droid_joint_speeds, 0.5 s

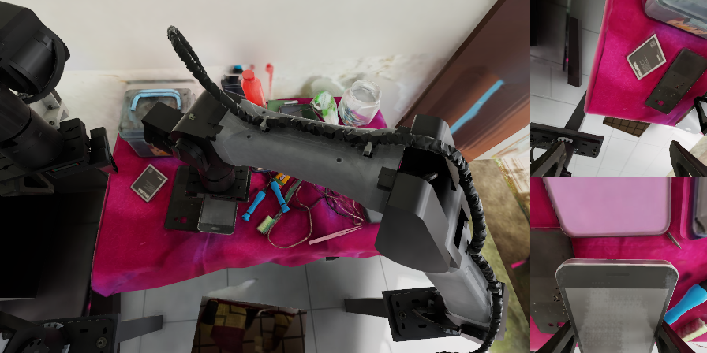R joints 59 137 119 -70 -1 68, 245 56 39, 2 4 -100, -16 -99 -4, 70. L joints -21 87 80 -83 0 -38, 237 256 168, -1 0 -100, 29 -96 0, 92. Camera 46 1 558, 41 -6 -91, -8 -100 4

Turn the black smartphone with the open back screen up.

[0.00, 0.08, -0.02, 0.03, -0.01, 0.00, 0.37, 0.00, 0.00, 0.00, 0.00, 0.00, 0.00, 0.00]
